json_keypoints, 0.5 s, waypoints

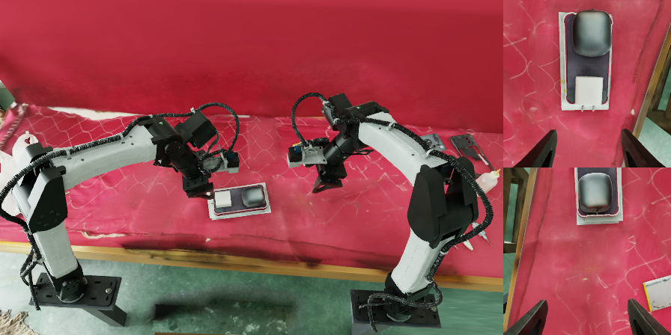R 290 -192 137, -8 40 -91, 98 17 -1, 78. L 256 80 123, 6 -32 -94, -98 -22 1, 62. Camera -225 -58 935, 56 3 -83, 5 -100 0
{"right": {"points": [299.3, -240.3, 246.0, 241.3, -200.3, 137.2, 337.8, -183.4, 136.1]}, "left": {"points": [248.9, 118.5, 236.6, 215.8, 70.7, 123.8, 295.8, 88.6, 122.6]}}

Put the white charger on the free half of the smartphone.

{"right": {"points": [299.3, -240.3, 246.0, 240.8, -200.4, 137.2, 338.4, -183.3, 136.1]}, "left": {"points": [246.9, 133.2, 243.7, 215.1, 78.0, 134.0, 295.5, 94.1, 133.2]}}
